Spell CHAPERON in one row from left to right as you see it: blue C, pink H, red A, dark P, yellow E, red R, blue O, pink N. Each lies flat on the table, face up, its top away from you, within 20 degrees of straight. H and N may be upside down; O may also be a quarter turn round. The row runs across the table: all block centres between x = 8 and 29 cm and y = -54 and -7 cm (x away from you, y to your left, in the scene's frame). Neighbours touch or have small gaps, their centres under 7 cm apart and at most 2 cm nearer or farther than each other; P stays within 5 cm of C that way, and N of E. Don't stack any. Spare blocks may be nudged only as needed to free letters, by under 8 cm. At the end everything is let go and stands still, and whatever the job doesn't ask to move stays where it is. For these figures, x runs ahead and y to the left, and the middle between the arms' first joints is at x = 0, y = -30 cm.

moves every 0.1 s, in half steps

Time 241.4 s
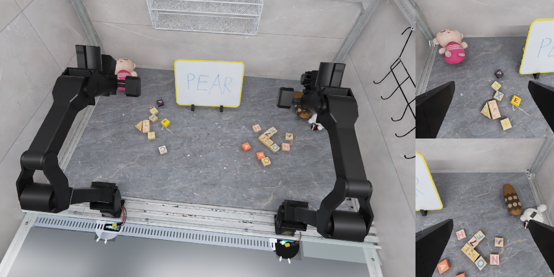C558 R581634380509566574599499488087 L428633394509564576599501488086

L508504499500502500460
L514508497498504500460
L543522490494512501472
L571532483490518501494
L598546477486524503508
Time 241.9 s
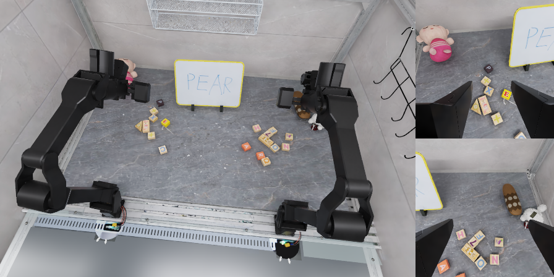C558 R581634380509566574599499488087 L437637392514567573598501480045

L610552476486526503500
L614556473486528505500
L614556475486530505500
L616556473486530505500
L614556473486530505500
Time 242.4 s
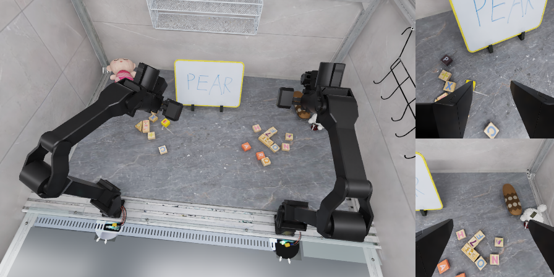C558 R581634380509566574599499488087 L468652384528577557589502454043

L614554473487530507500
L614554475487528509500
L614554475487528509500
L616554473487530509500
L614554475489530509500
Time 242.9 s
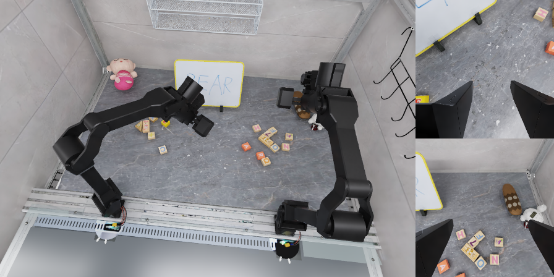C558 R581634380509566574599499488087 L496667378534586539574501433043

L614554473489530509500
L614556473489528511500
L616554473491530511500
L614554473491530513500
L612554473493530513500
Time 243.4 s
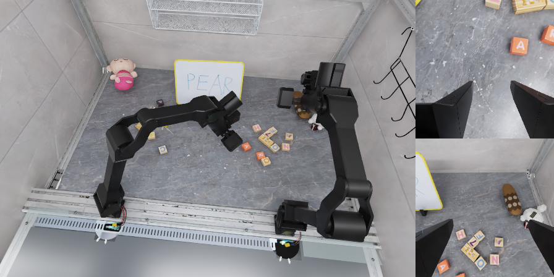C558 R581634380509566574599499488087 L525682371533592522554501416043

L600546477493526511500
L588540480495524509500
L557526489497514506500
L530512495498506504500
L512502497
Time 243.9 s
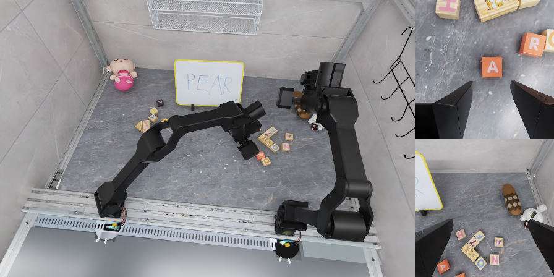C558 R581634380509566574599499488087 L540690367529595514541501409043

hold
hold
hold
L508508503
L514518505
L521530506500498500500
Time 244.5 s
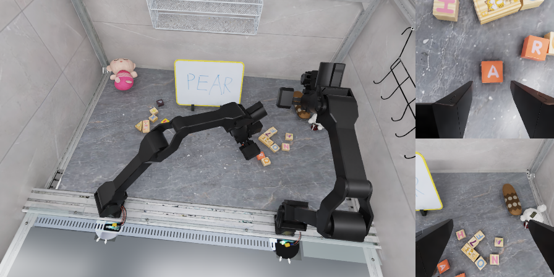C558 R581634380509566574599499488087 L542693368529595514542501409043

L525536510
L521532506
L513524507
L506510503500498498475
L504502502502498498475
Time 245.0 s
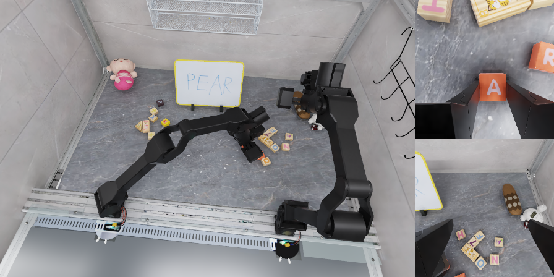C558 R581634380509566574599499488087 L545699369529595514543500410028

L502502500500500500489
L500502498500500500494
L500500500500500500494
L500500500500500500494
L500500500500500500504
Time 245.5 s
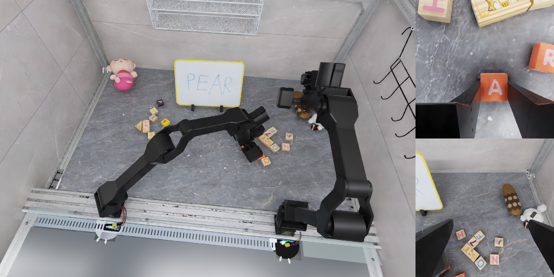C558 R581634380509566574599499488087 L545699369529595514543501410026

L500500500
hold
R500506498496494500460
R500512498494488501460
R501544494480464500472 L498490500
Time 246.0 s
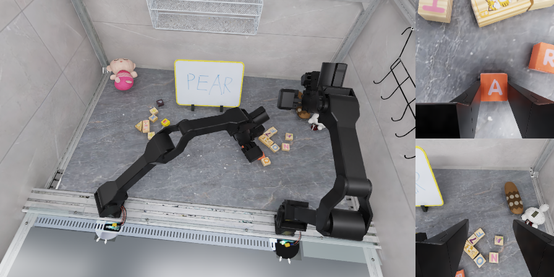C558 R581636380504569572600499495043 L545699369529595514543501410026

R503572490468442499493 L498480498
R506598481457422492509 L486462495500496500500
R506608479455412486500 L477452490500494500500
R510614477454408476500 L444456483500478500500
R510614479457408472500 L415468476502464500500
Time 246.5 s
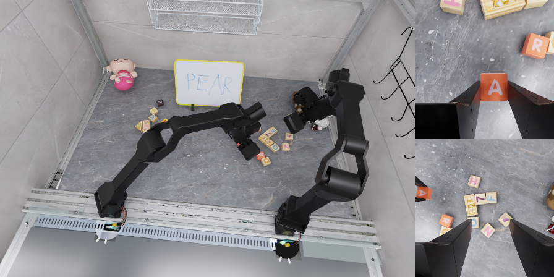C558 R583661375475592531579501562043 L537690366527595517552501414026

R510612481462408463500 L393486470502450500500
R514614481468408459500 L384496467500444498500
R514600483478418458500 L378502465500440498500
R515588485484426461500 L378502463500440500500
R507556491492454475500 L378502463502442500500
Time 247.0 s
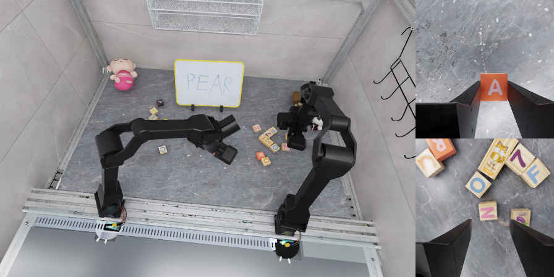C558 R586685371497600498520503598043 L507687358514594530586503449026

R506530495497476486500 L378502465502442500500
R502508498500492496500 L384514467500446500500
L391524468500448498500
L424536477500464498500
L453544486500478500500
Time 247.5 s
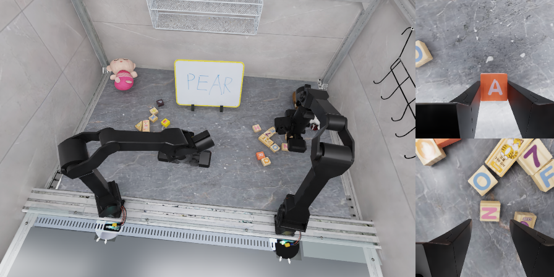C558 R586688370500600497513503599043 L483691350501594535599504487026

L480538496500490500500
L494528499
L502514500502500500514
L500506502502500500514
L500502502500500500509
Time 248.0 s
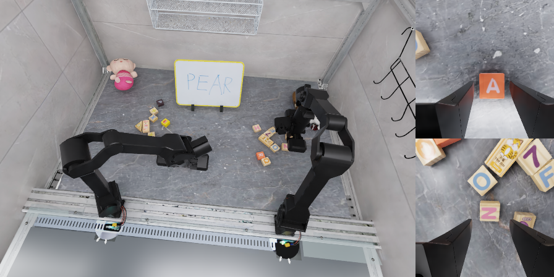C558 R586688370500600497513503599043 L481697350500593536599504490040

hold
L500492500
L500482500
L498468502500504500500
L492460505498510500500
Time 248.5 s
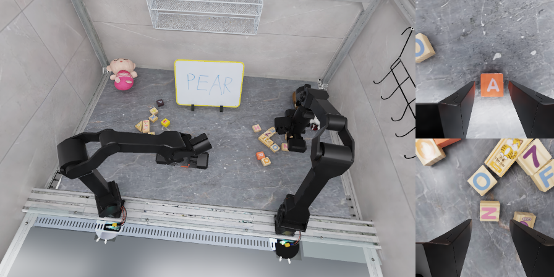C558 R586688370500600497513503599043 L481694350500593536599504490039

L475462516490532501505
L462470526482552504505
L447486535477572508500
L439496538475582512500
L435498540475584516500
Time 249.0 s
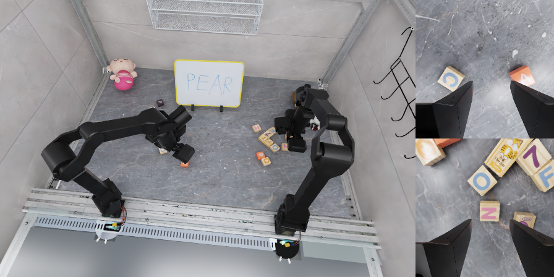C558 R586688370500600497513503599043 L469688358508599513579502439043

L437498540478584518500
L443500535484574520500
L449500533488566517500
L468500521491542513500
L483500512497520506500
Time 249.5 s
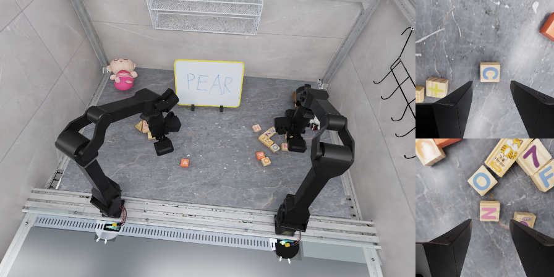C558 R586688370500600497513503599043 L457688365499600497538498407043

L496500504500508502500
hold
hold
hold
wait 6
R502514500 L500512498500498500500
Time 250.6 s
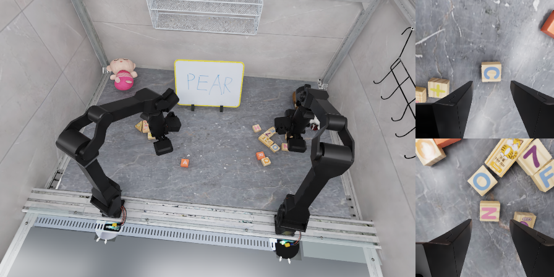C558 R586688370500600497513503599043 L457688365498600497535498406043

R502526500500502500500 L500524498
R502540500 L500540498500496500500
R504550498 L500546498
R502544498 L500540498
R502532500 L500530498500498500500
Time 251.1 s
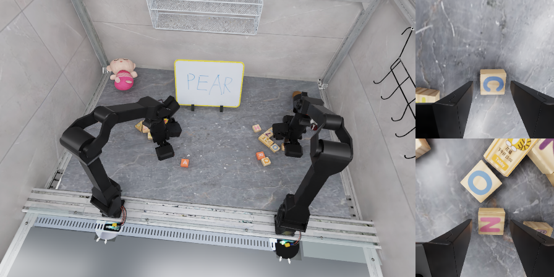C558 R587698370500600497514503599043 L457697365498600497538498407043

R502516502502502500476 L500518500500498500475
R500508498500502500476 L500508500500498500475
R500502498500500500488 L500502500500500500488
R502500500500500500494 L500502498498500500494
R500502500500500500494 L500500498498500500494
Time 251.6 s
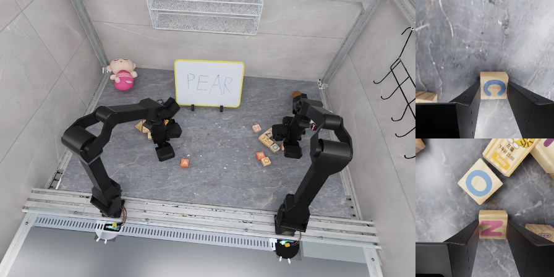C558 R587699370500600497514503599026 L457699365498600497538498408026

R502502500500502500494 L500500498500500500494
R500500500500500500504 L498502498500500500504
hold
hold
hold
R500490500 L500490500
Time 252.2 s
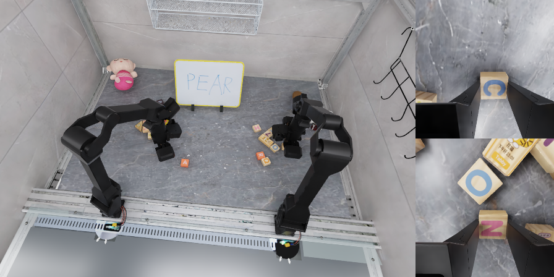C558 R587699370500600498514502599026 L457699365498600497538498408026

R500480500 L500480500
R496464496 L500464502500494500500
R487452495 L500454500500488500500
R462456477 L501456494502458500500
R438466460500498500500 L499464488502432500500
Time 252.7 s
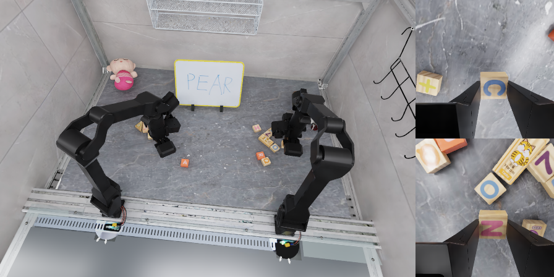C558 R582690366500600497514503599026 L457690364497600496555499417026

R414484444500496500500 L501482484500408500500
R406494434500496500500 L501492484502398500500
R401500431500494500500 L498498480500392500500
R399498433 L498498480500392500500
R406512436500496500500 L498498480502392500500
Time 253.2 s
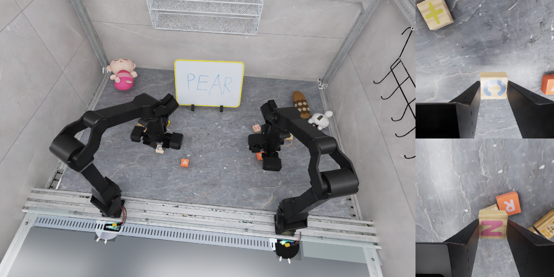C558 R558689350501600497509502600026 L456688359497600497600503492026

R412524442500496500500 L498498480502394500500
R440536457 L498500480500392500500
R461542473 L500500480500392500500
R487536491 L498498482502392500500
R496530498 L500498480502392498500
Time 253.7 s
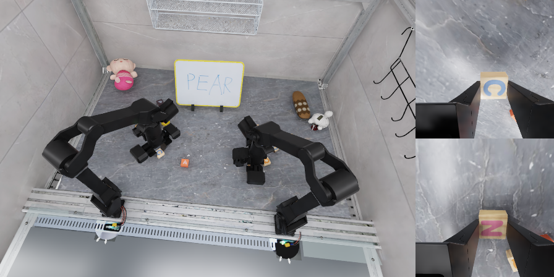C558 R547697343502600498508502600026 L456688354497600497565504576026

R500516502502500500514 L498510480500398500500
R500506500502500500514 L498522482500406500500
R500500500500500500510 L499536488500434500500
L499544494502458500500
R498490500 L502538498502484498500
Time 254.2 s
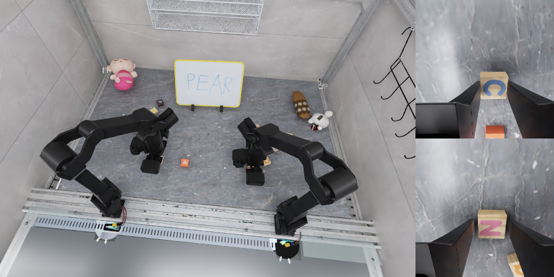C558 R547699343502600498508502600040 L456696350497600497511503599026

R500482500 L502528500
R505466508500504500500 L500514500500500500514
R511458513500510500500 L500506500500500500514
R540460536500534500500 L500500500500500500509
R566466558500554500500 L502500500
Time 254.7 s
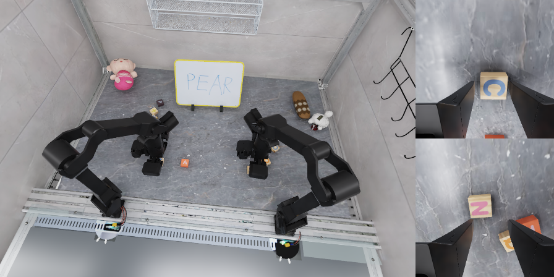C558 R552691348502600497523502597040 L455698350497600498510503599039

R588480580502574500500 L502490502
R599490589500584500500 L500480502
R592496584500578500500 L501466508500506500500
R579496573500568500500 L499456512500512502500
R550498546500544500500 L494458539502536504504
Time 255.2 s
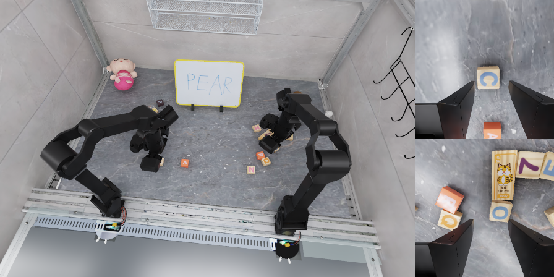C558 R574689367501600497577501564040 L455692352496600497516503599040

R526500526500522500500 L490466561503560508500
R507500509500506500500 L486482584505582510500
L485490594507592511500
L483496600509596511500
L483496602511596511500
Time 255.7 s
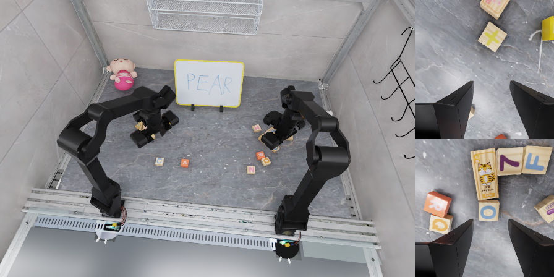C558 R576689369501600497580501560040 L452689374491599506578504562042

L485496600513596507500
L483494600513596505500
L485494602514596503500
L487496600514596501500
L487494600516596499500
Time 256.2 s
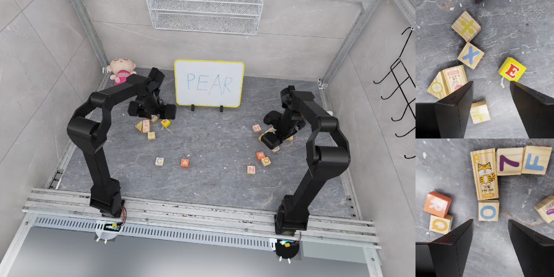C558 R576689369501600497580501560040 L448689399502598519599501483042

L487496600514596497500
L487494600513596493500
L485494598513596491500
L488496585509586491500
L489494575507576491500
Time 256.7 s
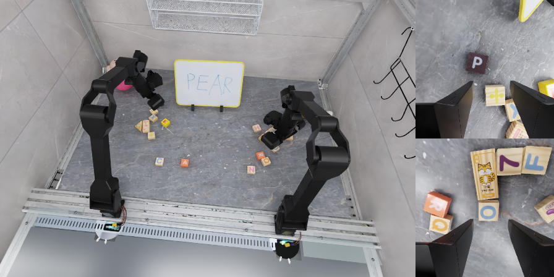C558 R576689369501600497580501560040 L444689423527595515557497418042

L496498547503548494500
L498498524504524496500
L501498510502508498500
L500500504
hold
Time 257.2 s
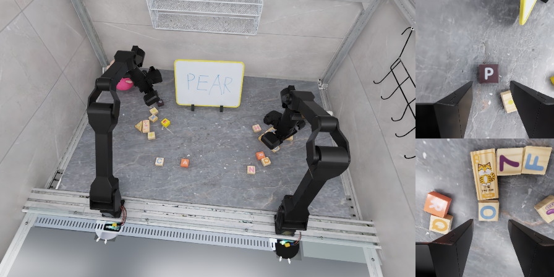C558 R576689369501600497580501560040 L444689427533594511542496409042

hold
hold
R500512498 L504510502
R498524500 L508522503
R498536498 L509534507
R498544498 L511540509500498500500
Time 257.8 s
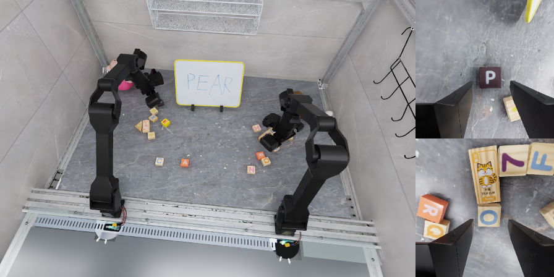C558 R575694369501600497580501560040 L446694428533594511542496409042

R498540498 L511536507
R498530498 L509528507
R500516500500502500479 L506514503500500500476
R500508500500502500479 L502506502500500500476
R500502498500500500491 L500502502500500500489
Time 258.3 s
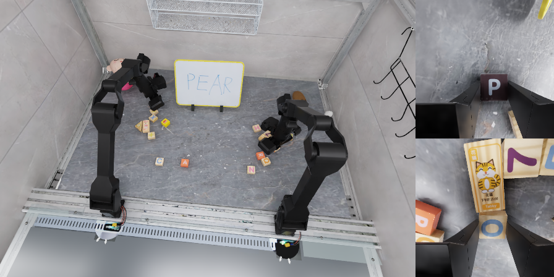C558 R575699369501600497581501559026 L447699429533594511542496409026

R500502498500500500494 L498500502500498500493
R500502498500500500494 L500498502500500500493
R500502498500500500494 L500500500500500500493
R500500498500500500504
hold
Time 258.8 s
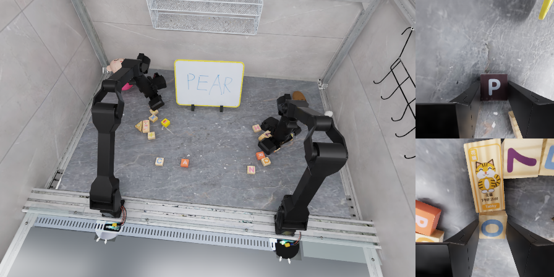C558 R575699369501600498581501559026 L447699429533594511542496410026

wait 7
R500490500
R500480500
R494464499500502500500
R488452497502506500500
R460454482502518500500
